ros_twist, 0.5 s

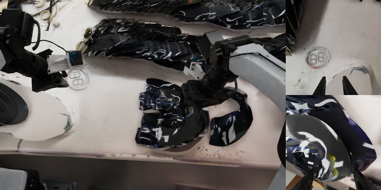R 297 -119 66, -21 26 -94, 28 -91 -31, 69. L 306 264 128, 20 -34 -92, -95 -31 -9, 30. Camera 18 13 723, 41 3 -91, 11 -99 2

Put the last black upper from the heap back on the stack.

right_twist: {linear: {x: 0.031, y: -0.112, z: 0.038}, angular: {x: 0.05, y: -0.11, z: -0.06}}
right_gripper: {position: 0.070}
left_twist: {linear: {x: 0.000, y: 0.000, z: 0.000}, angular: {x: 0.00, y: 0.00, z: 0.00}}
left_gripper: {position: 0.030}
